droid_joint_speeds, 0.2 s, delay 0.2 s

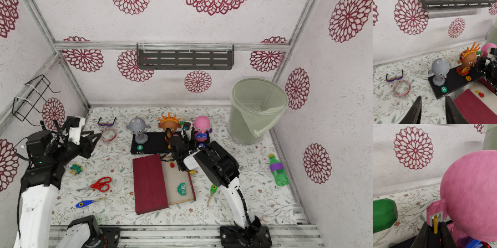R joints 40 130 67 49 63 11, 478 -98 105, 92 -39 -9, -39 -92 2, 15. L joints 16 50 52 -26 36 15, 298 286 305, 87 -37 -34, -39 -92 1, 29. Camera -134 -58 887, 64 -1 -77, -1 -100 1

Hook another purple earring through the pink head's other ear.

[0.00, 0.00, 0.03, -0.08, 0.03, 0.05, 0.70, 0.00, 0.00, 0.00, 0.00, 0.00, 0.00, 0.69]
